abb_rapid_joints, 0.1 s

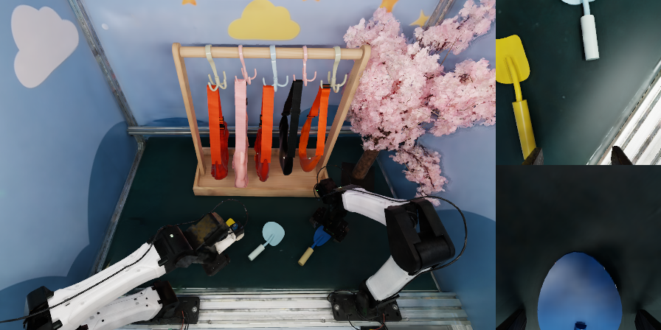R joints 16 95 51 -47 0 58, 247 -237 17, -3 -1 -100, -68 -73 3, 80. L joints -53 52 44 -57 2 2, 124 134 137, 23 -34 -91, -82 -57 0, 51. Camera -129 62 870, 64 -1 -77, -1 -100 1
T_ROB_R: MoveAbsJ [16.3,95.4,51.0,-47.3,-0.2,58.5], vmax, fine, tool0;
T_ROB_R: g_MoveTo 79.8;
T_ROB_L: MoveAbsJ [-52.6,52.3,43.9,-57.2,2.0,2.0], vmax, fine, tool0;
T_ROB_L: g_MoveTo 50.7;

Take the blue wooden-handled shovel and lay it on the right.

T_ROB_R: MoveAbsJ [17.0,87.7,55.3,-58.3,-0.3,59.5], vmax, fine, tool0;
T_ROB_R: g_MoveTo 80.5;
T_ROB_L: g_MoveTo 51.8;
